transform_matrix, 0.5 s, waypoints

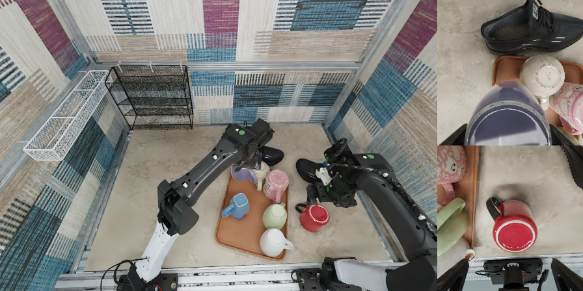R 208 -306 155, 0 0 -100, -7 -100 0, 92. L 365 -40 188, 35 -8 -93, -18 -98 2, 82. Camera -46 55 799, 63 -1 -77, -3 -100 -1
right matrix: 0.997 -0.071 0.003 0.208 -0.071 -0.997 -0.002 -0.306 0.003 0.002 -1.000 0.155; gripper: 0.092
left matrix: 0.918 -0.183 0.351 0.365 -0.165 -0.983 -0.081 -0.040 0.360 0.016 -0.933 0.188; gripper: 0.082

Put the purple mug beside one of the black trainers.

right matrix: 0.916 0.399 0.025 0.319 0.397 -0.915 0.065 -0.212 0.049 -0.050 -0.998 0.175
left matrix: 0.900 -0.240 0.365 0.458 -0.204 -0.970 -0.134 0.024 0.386 0.046 -0.921 0.156; gripper: 0.041
